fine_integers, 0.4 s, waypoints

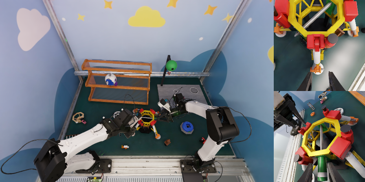R 262 -83 120, -14 89 -42, 86 -10 -49, 26. L 192 79 119, 34 -46 -82, -78 -62 3, 31. Camera -138 74 882, 64 -2 -77, 0 -100 2
26215,-8275,11995,-17193,-11163,-5269,2610,19155,7946,11947,24872,-11827,7567,3067

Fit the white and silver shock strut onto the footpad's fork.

26340,-7546,11453,-17238,-11331,-5413,2588,19154,7946,11955,24881,-11801,7554,3164
